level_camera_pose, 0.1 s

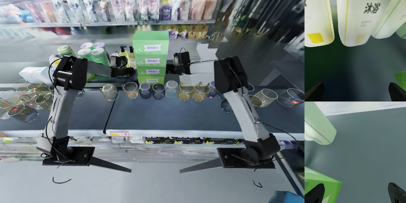R 129 529 701, -42 58 70, 91 31 28, 92. L -202 543 703, 31 60 74, 95 -18 -26, 92. Camera 545, -2 81 59, 100 3 0
R532632425458558570591531528092 L450636426531560574595482474092

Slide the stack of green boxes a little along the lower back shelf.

R531628425456555571590528534092
